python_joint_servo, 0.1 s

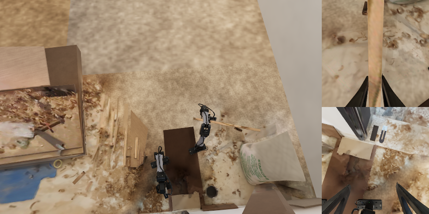R joints -14 78 101 -85 -7 -12, 277 -277 318, 49 1 -87, -1 -100 -1, 92. L joints 153 112 86 -78 38 105, -236 467 109, 44 46 -77, 78 -63 7, 25. Camera 186 -283 2440, -31 11 -94, 33 94 0
right.servo_j([-0.246, 1.355, 1.762, -1.483, -0.120, -0.202])
right.gripper.move(0.092)
left.servo_j([2.666, 1.952, 1.500, -1.355, 0.671, 1.838])
left.gripper.move(0.025)

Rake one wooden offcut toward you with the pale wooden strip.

left.servo_j([2.639, 1.672, 1.278, -1.332, 0.965, 1.743])
left.gripper.move(0.000)
